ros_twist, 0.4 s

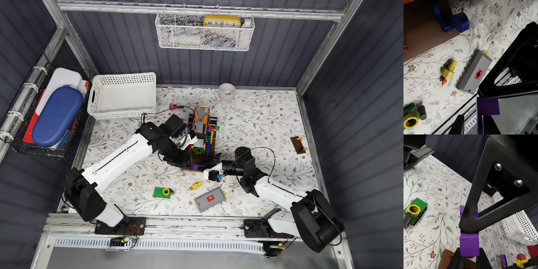R 207 -13 172, 12 98 -18, 79 2 61, 15. L 199 27 186, -16 -51 -84, -40 -75 53, 21. Camera -100 -15 981, 48 -1 -88, 2 -100 2

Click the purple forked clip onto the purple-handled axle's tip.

right_twist: {linear: {x: 0.002, y: 0.001, z: 0.002}, angular: {x: 0.00, y: 0.00, z: 0.00}}
right_gripper: {position: 0.000}
left_twist: {linear: {x: -0.001, y: -0.001, z: 0.000}, angular: {x: -0.01, y: 0.00, z: 0.00}}
left_gripper: {position: 0.021}
